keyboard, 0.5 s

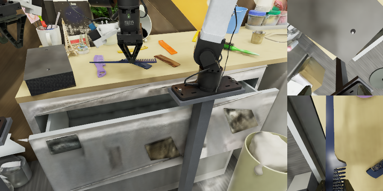R -38 227 536, 1 100 5, -2 -5 100, 23. L -335 151 468, 1 100 7, 88 2 -47, 58. Camera 302, 0 56 83, 100 1 0

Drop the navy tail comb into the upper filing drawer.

R> a9 f69 s32 i4 q9 j1 x23 L> d2 f1
